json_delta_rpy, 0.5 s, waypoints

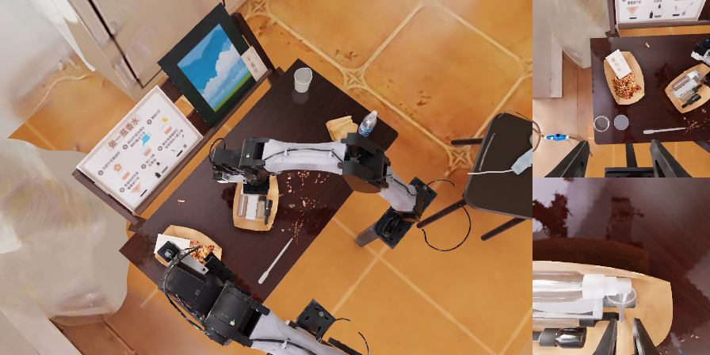R 359 -7 46, 1 -4 -100, 63 -78 4, 17. L 269 270 302, 46 -1 -89, -1 -100 0, 59. Camera 128 215 1230, 18 -20 -96, -75 -67 0

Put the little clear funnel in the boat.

{"right": {"position": {"x": -1.1, "y": 1.3, "z": -8.6}, "rotation": {"roll": -0.7, "pitch": 1.0, "yaw": 0.4}, "grip": 0.19}, "left": {"position": {"x": -0.2, "y": 0.0, "z": -0.1}, "rotation": {"roll": 0.0, "pitch": 0.0, "yaw": -0.1}}}
